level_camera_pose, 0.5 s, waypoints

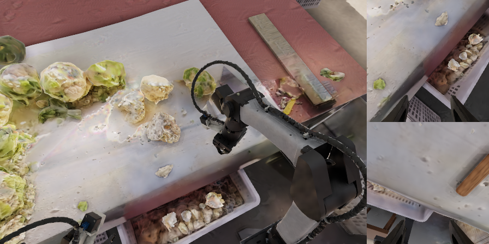R 156 677 250, 0 99 -12, 65 10 75, 57. L -209 619 -17, 28 77 58, 90 0 -44, 57. Camera 746, 1 89 45, 100 -1 0
R539669312500599488565510575057 L448655246528577558590500456057

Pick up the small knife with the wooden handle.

R537668335503599489588503547056
